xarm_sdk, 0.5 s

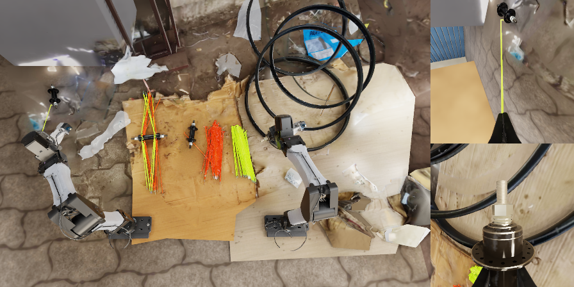R 408 -330 123, 53 -14 -84, -79 -44 -42, 26. L 347 692 222, 56 67 -48, -36 -33 -87, 2. Camera 7 -10 1170, 31 -2 -95, -1 -100 2
right.set_servo_cartesian([408.5, -329.7, 122.9, -153.1, -20.1, -70.5])
right.set_gripper_position(230)
left.set_servo_cartesian([347.4, 692.3, 222.3, -119.0, 3.6, -41.6])
left.set_gripper_position(15)

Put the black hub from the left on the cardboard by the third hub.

right.set_servo_cartesian([405.3, -161.3, 146.4, -147.6, -21.2, -61.4])
right.set_gripper_position(0)
left.set_servo_cartesian([350.3, 696.6, 219.3, -119.3, 3.7, -41.0])
left.set_gripper_position(0)
